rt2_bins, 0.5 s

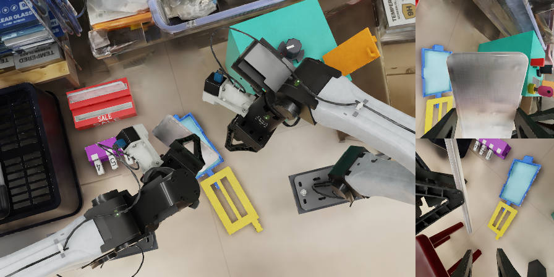R 122 -47 284, -18 52 -83, 58 -63 -52, 30. L 132 48 261, 59 -47 -65, 27 -65 71, 66. Camera -8 36 1157, 16 -4 -99, -23 -97 0

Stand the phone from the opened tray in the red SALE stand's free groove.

0 132 133 133 132 132 133 171 128 128 127 129 128 127 188
